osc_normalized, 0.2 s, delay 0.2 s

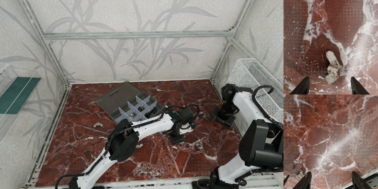R 266 -373 123, -1 2 -100, -70 -72 0, 59. L 249 -166 27, 7 -23 -97, -96 -26 -1, 59. Camera -120 36 816, 67 -3 -74, -5 -100 0

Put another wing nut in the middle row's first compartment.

[0.000, 0.000, 0.000, 0.000, 0.000, 0.000, -0.29, 0.001, -0.001, -0.003, -0.006, -0.001, -0.001, -0.28]
